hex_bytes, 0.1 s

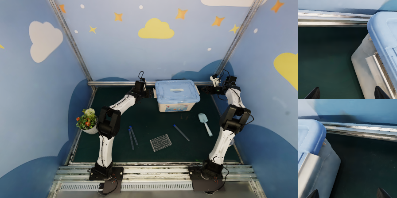R 468 709 691, -45 58 68, 89 28 35, 69. L -7 727 665, 40 61 68, 91 -33 -25, 70. Camera 884, 0 77 64, 100 0 0

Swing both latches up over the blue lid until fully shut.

8058018077C27E377D4567ED80880F83A7BF88145C
